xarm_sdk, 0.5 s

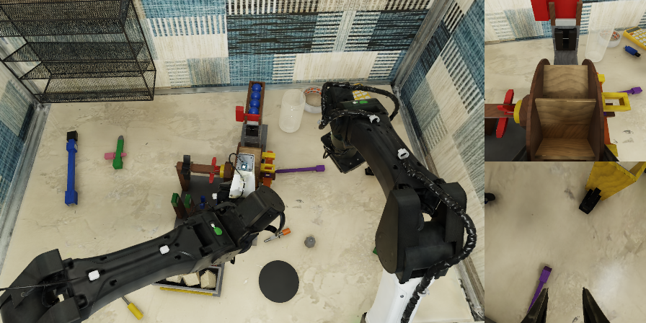R 416 -312 100, 15 -24 -96, -92 -40 -4, 34. L 336 -63 148, 81 -14 -57, -17 -99 -1, 58. Camera 19 -46 827, 49 -2 -87, -5 -100 -1
right.set_servo_cartesian([415.9, -311.9, 100.3, -177.4, -16.3, -67.4])
right.set_gripper_position(309)
left.set_servo_cartesian([335.9, -63.2, 147.8, -179.0, -55.3, -10.7])
left.set_gripper_position(529)

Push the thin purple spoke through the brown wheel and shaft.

right.set_servo_cartesian([421.0, -307.6, 108.5, -170.1, -19.2, -41.4])
right.set_gripper_position(316)
left.set_servo_cartesian([335.8, -63.2, 147.8, -178.9, -55.3, -10.8])
left.set_gripper_position(154)
